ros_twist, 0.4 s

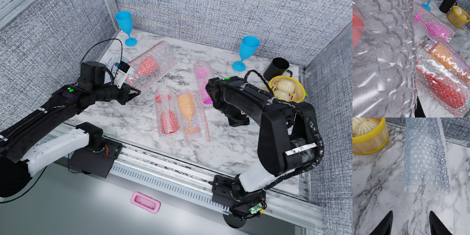R 274 -261 103, 23 -67 -70, -94 -34 1, 50. L 232 192 144, 60 -56 -58, -44 -83 34, 1. Camera -91 -80 710, 41 13 -90, 30 -95 0

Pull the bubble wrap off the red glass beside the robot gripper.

right_twist: {linear: {x: 0.000, y: 0.000, z: 0.000}, angular: {x: 0.00, y: 0.00, z: 0.00}}
right_gripper: {position: 0.050}
left_twist: {linear: {x: -0.039, y: -0.073, z: 0.104}, angular: {x: -0.07, y: -0.15, z: 0.06}}
left_gripper: {position: 0.000}
